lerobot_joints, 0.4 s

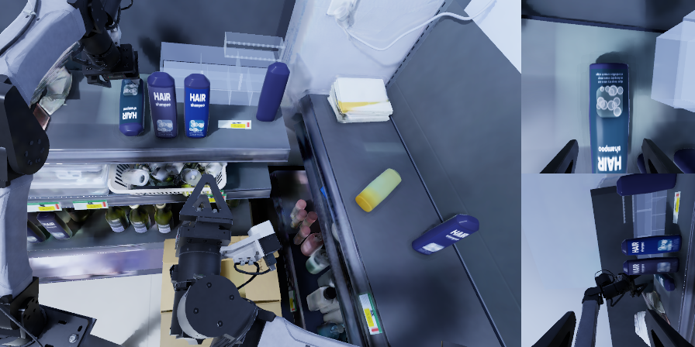R joints 80 92 52 51 66 86, 220 55 294, 97 24 5, 3 10 -99, 66. L joints 5 128 131 -71 3 -20, 514 351 177, 37 0 -93, 39 -91 16, 62. Camera -1 2 698, 58 -4 -82, 21 -96 20
{"right_j1.pos": 79.6, "right_j2.pos": 92.4, "right_j3.pos": 51.6, "right_j4.pos": 51.4, "right_j5.pos": 65.6, "right_j6.pos": 85.9, "right_grip.pos": 72, "left_j1.pos": 5.1, "left_j2.pos": 127.8, "left_j3.pos": 131.0, "left_j4.pos": -70.7, "left_j5.pos": 2.8, "left_j6.pos": -20.1, "left_grip.pos": 68}

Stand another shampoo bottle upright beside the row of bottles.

{"right_j1.pos": 79.6, "right_j2.pos": 92.4, "right_j3.pos": 51.6, "right_j4.pos": 51.4, "right_j5.pos": 65.6, "right_j6.pos": 85.9, "right_grip.pos": 71, "left_j1.pos": 5.0, "left_j2.pos": 128.6, "left_j3.pos": 127.3, "left_j4.pos": -66.3, "left_j5.pos": 2.7, "left_j6.pos": -20.8, "left_grip.pos": 94}
